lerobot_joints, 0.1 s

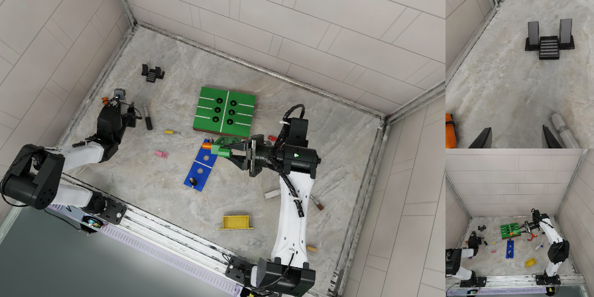R joints 14 101 99 -76 -68 71, 302 -71 308, -14 91 -38, 81 33 49, 26. L joints 2 89 24 35 -19 1, 375 369 81, 81 34 -48, 29 -94 -18, 40. Camera 128 -128 1012, 24 10 -97, 40 -92 0
{"right_j1.pos": 13.5, "right_j2.pos": 100.7, "right_j3.pos": 99.3, "right_j4.pos": -76.0, "right_j5.pos": -67.7, "right_j6.pos": 71.0, "right_grip.pos": 28, "left_j1.pos": 2.4, "left_j2.pos": 89.0, "left_j3.pos": 24.3, "left_j4.pos": 34.5, "left_j5.pos": -19.0, "left_j6.pos": 0.7, "left_grip.pos": 42}

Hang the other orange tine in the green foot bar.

{"right_j1.pos": 13.5, "right_j2.pos": 100.7, "right_j3.pos": 99.3, "right_j4.pos": -76.0, "right_j5.pos": -67.7, "right_j6.pos": 71.0, "right_grip.pos": 0, "left_j1.pos": 7.9, "left_j2.pos": 92.2, "left_j3.pos": 25.7, "left_j4.pos": 30.6, "left_j5.pos": -21.3, "left_j6.pos": -9.9, "left_grip.pos": 44}
